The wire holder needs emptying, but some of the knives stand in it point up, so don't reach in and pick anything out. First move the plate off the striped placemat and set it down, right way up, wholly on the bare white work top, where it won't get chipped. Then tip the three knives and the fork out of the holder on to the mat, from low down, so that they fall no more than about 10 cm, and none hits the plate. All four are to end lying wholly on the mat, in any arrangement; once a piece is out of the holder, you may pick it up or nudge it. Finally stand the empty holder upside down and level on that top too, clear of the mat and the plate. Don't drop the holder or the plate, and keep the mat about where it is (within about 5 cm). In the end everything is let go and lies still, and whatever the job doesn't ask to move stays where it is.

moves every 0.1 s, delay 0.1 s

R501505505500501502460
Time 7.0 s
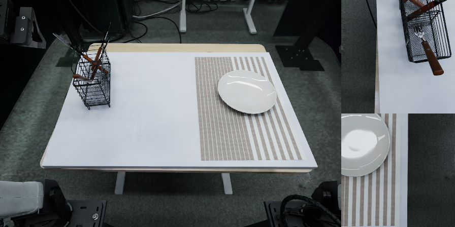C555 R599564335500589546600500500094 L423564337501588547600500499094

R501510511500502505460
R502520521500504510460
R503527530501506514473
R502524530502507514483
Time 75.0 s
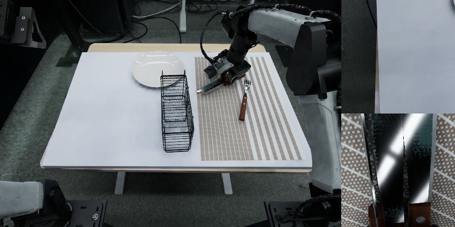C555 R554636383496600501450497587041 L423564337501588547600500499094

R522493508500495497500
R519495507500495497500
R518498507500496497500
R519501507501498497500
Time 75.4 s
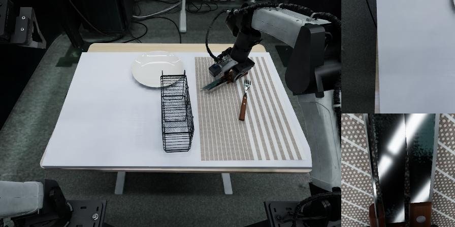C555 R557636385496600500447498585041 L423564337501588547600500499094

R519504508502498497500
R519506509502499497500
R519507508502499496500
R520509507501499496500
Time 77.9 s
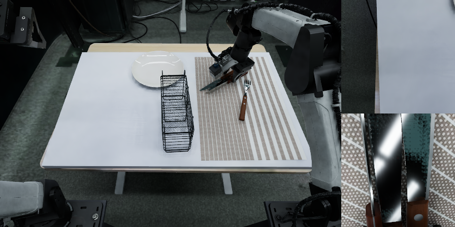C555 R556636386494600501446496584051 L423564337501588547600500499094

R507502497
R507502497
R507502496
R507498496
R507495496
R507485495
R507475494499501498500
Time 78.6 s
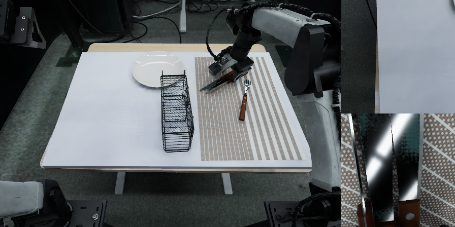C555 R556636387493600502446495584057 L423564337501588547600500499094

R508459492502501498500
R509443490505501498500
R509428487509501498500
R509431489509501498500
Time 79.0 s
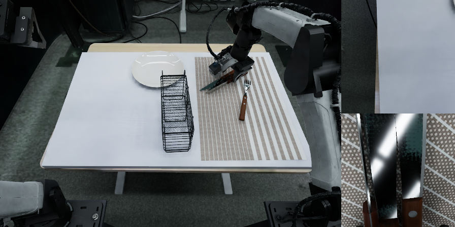C555 R556634386493600501446495584057 L423564337501588547600500499094

R510425487512501498500
R511437488510501497500
R512446486509501497500
R511456492508501497500
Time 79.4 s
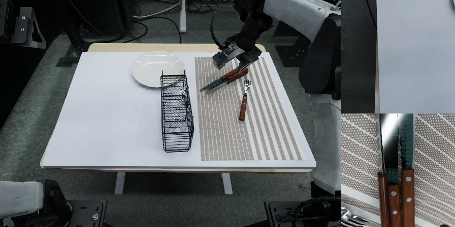C555 R556621384492599509446488583057 L423564337501588547600500499094

R511464494506501497500
R510468497506501497500
R510469497506501497500
R510469497506501497500
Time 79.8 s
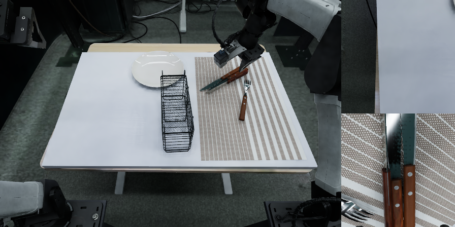C555 R556618383492599510446488583057 L423564337501588547600500499094

R510469497506501497500
R510469497506501497500
R510469497506501497500
R509471497505501497500
R507477497504501498500
R505487497
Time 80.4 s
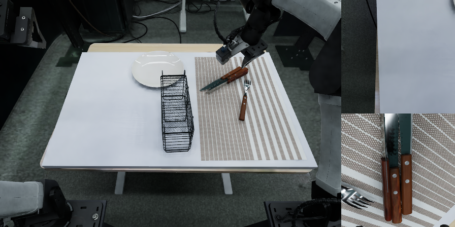C555 R557613383493599514446485583057 L423564337501588547600500499094

R504494497
R503495497
R503495497
R503495497
R503495497
R503495497
R503495498
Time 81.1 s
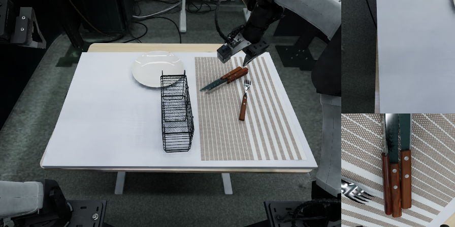C555 R558612383494599515446485583057 L423564337501588547600500499094

R502495499
R502495500
R501496500
R501496501
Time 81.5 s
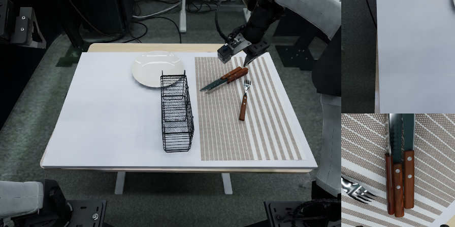C555 R558611382495599514446485583057 L423564337501588547600500499094

R501496501
R501497501
R501498501
R501498501
R501498501
R501498501
R501498501
R501498501
R501499501
hold
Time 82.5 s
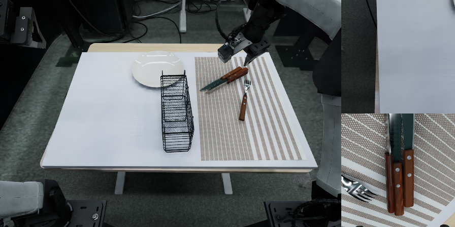C555 R558611382495599514446485583057 L423564337501588547600500499094

hold
hold
hold
hold
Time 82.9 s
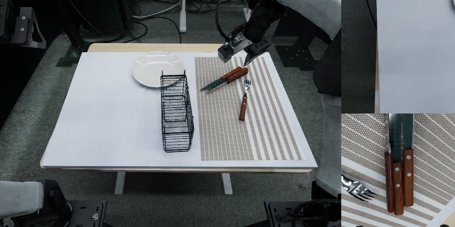C555 R558610382495599515446485583057 L423564337501588547600500499094

hold
hold
hold
hold
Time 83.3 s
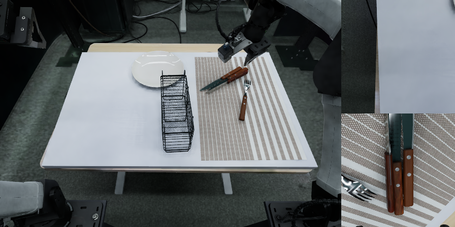C555 R558610382495599515446485583057 L423564337501588547600500499094

hold
hold
hold
hold
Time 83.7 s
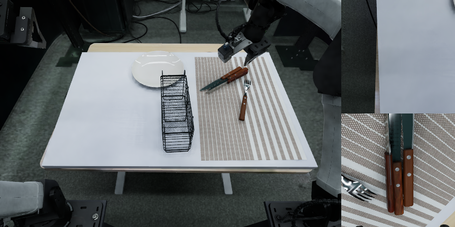C555 R558610382495599515446485583057 L423564337501588547600500499094

done
